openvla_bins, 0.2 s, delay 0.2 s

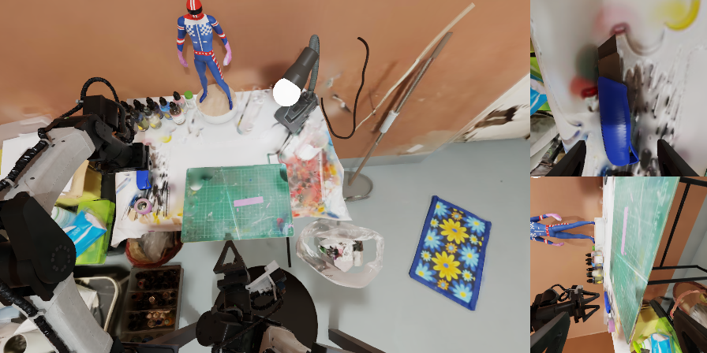R -76 189 650, -13 -78 61, 13 60 79, 93. L -356 -30 741, 0 24 97, 100 -9 2, 63. Camera 712, 0 -41 -91

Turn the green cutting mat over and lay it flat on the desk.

128 130 132 130 127 129 254 128 128 128 128 128 128 170
